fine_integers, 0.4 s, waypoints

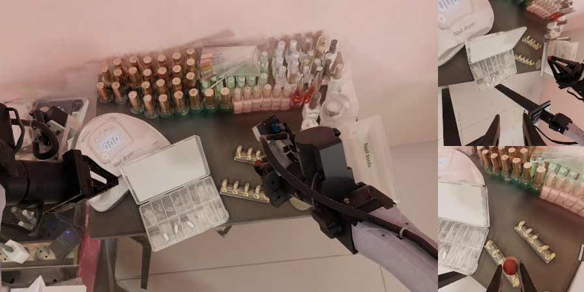R 345 -74 121, 61 42 -67, 53 -85 -6, 16. L 292 192 224, 24 -59 -77, 5 -78 62, 23. Camera 42 36 823, 45 -4 -89, -9 -100 0
34543,-7409,12110,-25547,-6940,-11062,1570,29200,19160,22433,24644,1595,2781,2270

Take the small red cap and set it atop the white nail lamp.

33438,-2865,12946,-21551,-10930,-10407,1016,29804,16516,20578,22561,1880,1868,2156
